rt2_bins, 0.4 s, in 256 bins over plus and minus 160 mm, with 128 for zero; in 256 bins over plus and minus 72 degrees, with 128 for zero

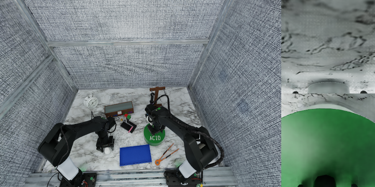R 250 -166 80, 0 0 -100, 48 -88 0, 50. L 162 161 17, -39 -5 -92, 13 -99 0, 65. Camera -61 -66 846, 66 -1 -76, -3 -100 -1

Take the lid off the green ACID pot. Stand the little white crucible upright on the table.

0 129 128 128 128 128 128 129 128 128 128 128 128 128 88
